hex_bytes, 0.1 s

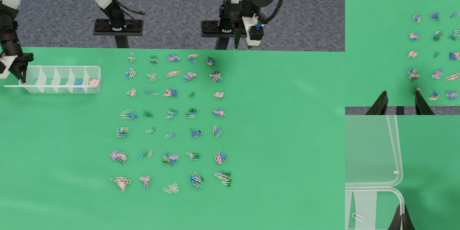R -529 763 548, 7 82 -57, -100 8 0, 2. L 226 605 574, -1 92 -39, -100 -1 1, 38. Camera 816, 1 88 47, 100 -1 0

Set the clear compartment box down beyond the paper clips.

8078007F87F080281792280080080080080080093C
